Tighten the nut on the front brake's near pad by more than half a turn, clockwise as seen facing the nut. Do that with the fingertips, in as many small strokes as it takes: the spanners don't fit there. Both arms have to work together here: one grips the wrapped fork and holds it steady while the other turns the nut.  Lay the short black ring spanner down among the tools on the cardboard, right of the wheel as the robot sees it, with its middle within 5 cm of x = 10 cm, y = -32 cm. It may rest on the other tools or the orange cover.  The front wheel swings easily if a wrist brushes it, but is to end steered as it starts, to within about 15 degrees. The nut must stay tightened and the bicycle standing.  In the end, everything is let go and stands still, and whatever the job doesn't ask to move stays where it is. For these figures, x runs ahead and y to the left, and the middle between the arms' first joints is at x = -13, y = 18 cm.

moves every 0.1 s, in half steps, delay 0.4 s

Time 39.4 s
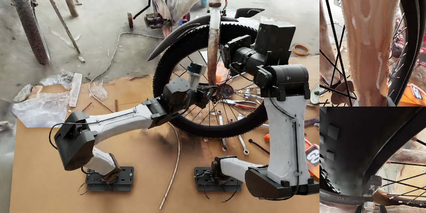C558 R547597368473543586530589465018 L549630356584511553552459425026

R501502504 L497484509505496496500
R501502504 L497484509507496496500
L497484509507496496500
L497484509507496496500
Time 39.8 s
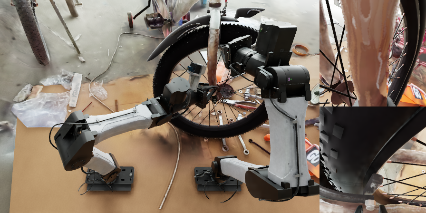C558 R547597368474542587530589466018 L549630356584511553552459425026

L497484509507496496500
L497484509505496496500
R498504507501498497500 L497484509505496496500
R497504509502496493500 L497482509507496496500
R497506511502496493500 L497484509507496496500
R496506514503496495500 L497484509507496496500
R495504512503498495500 L497482509507496496500
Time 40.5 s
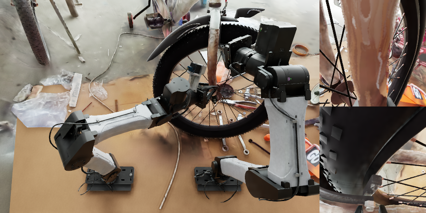C558 R547597368474543587530589465018 L549630356584511553552459425026

R497502509 L497484509507496496500
R498500507 L497484509505496496500
R497500505 L497484509507496496500
R497500505 L497482509507496496500
R497500505510486474500 L497484509505496496500
